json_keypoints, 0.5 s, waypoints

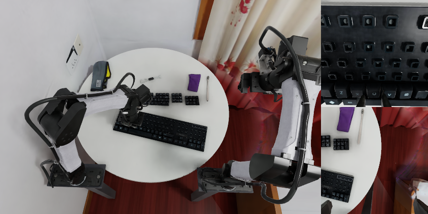R 272 -354 310, 44 2 -90, 1 -100 -2, 92. L 233 102 38, -1 1 -100, -19 -98 -1, 17. Camera -149 -24 869, 51 0 -86, 3 -100 2
{"right": {"points": [218.4, -356.3, 417.1, 271.3, -298.0, 310.6, 272.4, -409.8, 308.7]}, "left": {"points": [233.8, 100.6, 158.1, 229.3, 84.2, 37.9, 236.2, 120.1, 38.3]}}

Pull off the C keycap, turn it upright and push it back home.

{"right": {"points": [218.4, -356.2, 417.3, 271.3, -298.0, 310.8, 272.4, -409.8, 308.9]}, "left": {"points": [233.6, 100.6, 152.0, 229.2, 84.5, 31.8, 236.0, 119.9, 32.2]}}
